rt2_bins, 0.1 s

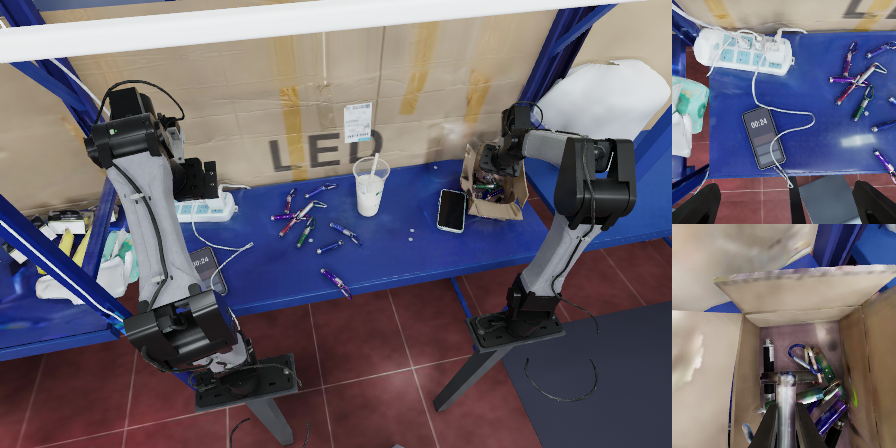R 421 -425 93, 52 -21 -83, -48 -88 -7, 13. L 273 346 310, 49 -2 -87, -2 -100 1, 92. Camera -248 159 815, 61 -12 -79, -19 -98 -1

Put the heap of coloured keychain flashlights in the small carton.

0 129 128 126 128 129 128 255 128 128 128 128 128 128 0
